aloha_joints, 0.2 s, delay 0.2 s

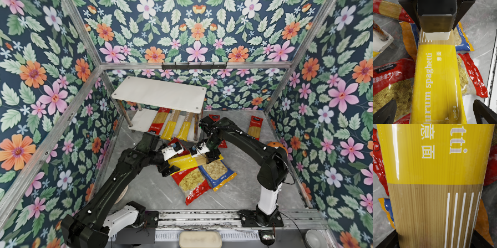R joints 38 109 101 -78 -17 -71, 267 -36 154, -14 27 -95, 94 35 -4, 72. L joints -24 62 59 -53 31 36, 214 120 217, 23 -65 -73, -94 -35 1, 92. Camera -108 60 897, 63 0 -78, 0 -100 -1
[-0.414, 1.080, 1.038, -0.928, 0.533, 0.635, 0.98, 0.663, 1.907, 1.761, -1.354, -0.298, -1.241, 0.77]

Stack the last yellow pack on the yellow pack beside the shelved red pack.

[-0.411, 1.085, 1.037, -0.933, 0.532, 0.636, 1.00, 0.661, 1.889, 1.767, -1.347, -0.324, -1.244, 0.34]
